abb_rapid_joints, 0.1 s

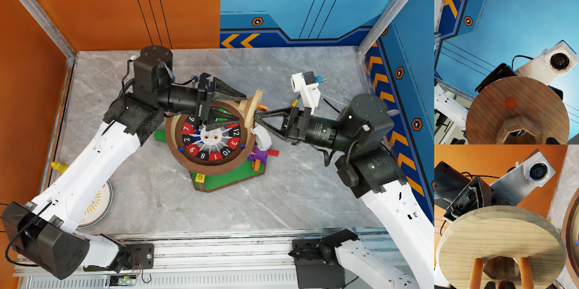R joints 17 64 56 -1 -54 66, 271 -78 359, 31 95 -10, 26 -18 -95, 6. L joints -29 94 85 -12 66 -99, 298 -31 356, -11 -98 -14, 45 -18 88, 53. Camera 33 21 837, 36 -1 -93, -3 -100 0
T_ROB_R: MoveAbsJ [17.2,64.1,56.0,-1.0,-54.4,65.9], vmax, fine, tool0;
T_ROB_R: g_MoveTo 6.0;
T_ROB_L: MoveAbsJ [-29.0,94.2,84.9,-11.7,66.4,-98.5], vmax, fine, tool0;
T_ROB_L: g_MoveTo 53.2;

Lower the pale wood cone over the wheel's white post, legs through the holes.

T_ROB_R: MoveAbsJ [17.3,64.1,56.2,-1.1,-54.4,65.9], vmax, fine, tool0;
T_ROB_R: g_MoveTo 0.0;
T_ROB_L: MoveAbsJ [-29.0,94.4,86.1,-10.6,65.5,-99.2], vmax, fine, tool0;
